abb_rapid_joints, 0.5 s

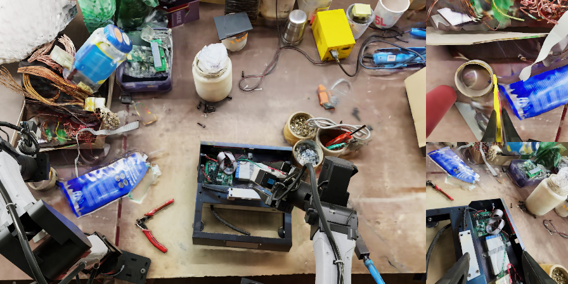R joints 1 70 52 -40 -51 -73, 274 -92 199, 32 79 -53, 93 -16 32, 58. L joints 59 84 63 -60 9 39, 164 460 116, 21 7 -98, 34 -94 1, 4. Camera 19 -42 1019, 35 10 -93, 27 -96 0
T_ROB_R: MoveAbsJ [1.5,70.3,52.4,-40.0,-50.6,-72.7], vmax, fine, tool0;
T_ROB_R: g_MoveTo 57.6;
T_ROB_L: MoveAbsJ [59.5,83.7,62.8,-59.8,8.9,39.0], vmax, fine, tool0;
T_ROB_L: g_MoveTo 4.4;

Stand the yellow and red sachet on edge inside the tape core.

T_ROB_R: MoveAbsJ [1.2,70.8,53.5,-40.3,-50.9,-72.9], vmax, fine, tool0;
T_ROB_R: g_MoveTo 58.3;
T_ROB_L: MoveAbsJ [61.2,87.0,63.6,-56.4,4.4,39.4], vmax, fine, tool0;
T_ROB_L: g_MoveTo 0.0;
